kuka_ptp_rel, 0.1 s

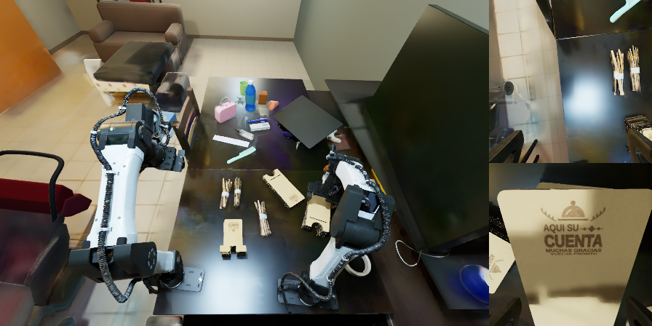R joints -13 104 79 -66 0 1, 319 -300 81, -2 0 -100, -23 -97 0, 94. L joints 13 78 98 -85 6 11, 273 274 297, 44 -1 -90, 0 -100 2, 94. Camera -111 -1 798, 64 4 -77, 10 -99 3

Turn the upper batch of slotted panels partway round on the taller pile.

R: PTP_REL {A1 0.06, A2 0.15, A3 -0.07, A4 0.19, A5 0.00, A6 0.04}
